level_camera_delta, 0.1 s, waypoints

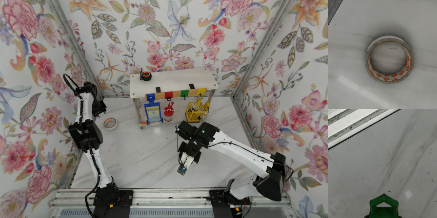R 86 698 243, -29 95 -15, -85 -18 49, 22. L -418 727 559, -4 99 16, 79 -6 61, 36. Camera 878, -1 77 64, 100 1 0

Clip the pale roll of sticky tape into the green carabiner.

R500499499501499501478 L481560487489495497501
